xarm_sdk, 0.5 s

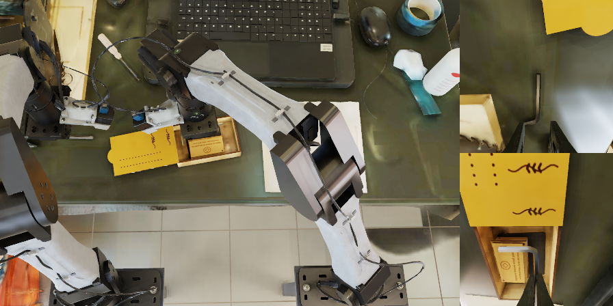R 308 59 37, -1 -2 -100, 98 18 -1, 4. L 307 325 26, -3 0 -100, -100 1 3, 28. Camera -7 23 823, 31 -3 -95, -2 -100 3
right.set_servo_cartesian([308.0, 58.7, 37.3, -179.5, 1.3, 100.4])
right.set_gripper_position(39)
left.set_servo_cartesian([307.1, 325.0, 25.8, 178.5, -0.1, -90.6])
left.set_gripper_position(258)

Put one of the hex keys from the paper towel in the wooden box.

right.set_servo_cartesian([312.0, 60.8, 24.7, -180.1, 0.6, 101.4])
right.set_gripper_position(0)
left.set_servo_cartesian([303.2, 322.8, -0.4, 178.8, -0.2, -92.3])
left.set_gripper_position(247)
